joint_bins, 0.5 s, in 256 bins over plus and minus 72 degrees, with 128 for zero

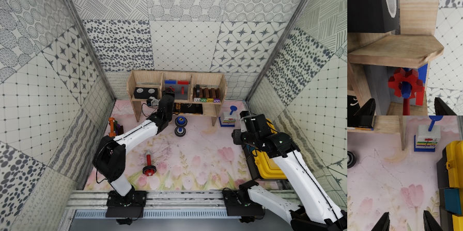R joints 19 54 69 -67 12 15, 238 -255 275, 61 0 -79, 1 -100 1, 42. L joints -35 95 73 11 -32 -94, 477 90 316, 99 -5 -16, 16 -2 99, 73. Camera -122 72 881, 62 -1 -78, 0 -100 1

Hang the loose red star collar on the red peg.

128 128 128 128 128 128 121 131 134 134 130 130 131 208
